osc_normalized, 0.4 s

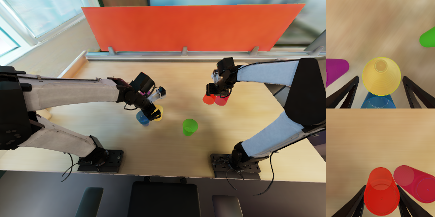R 375 -274 81, 41 -1 -91, 0 -100 0, 61. L 237 71 89, 24 -38 -89, -83 -56 1, 94. Camera -86 -1 567, 58 4 -82, 4 -100 -2

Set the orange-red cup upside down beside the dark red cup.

[0.001, 0.006, -0.027, 0.000, 0.000, 0.000, -0.21, 0.016, -0.025, -0.060, 0.007, -0.013, -0.003, -1.00]
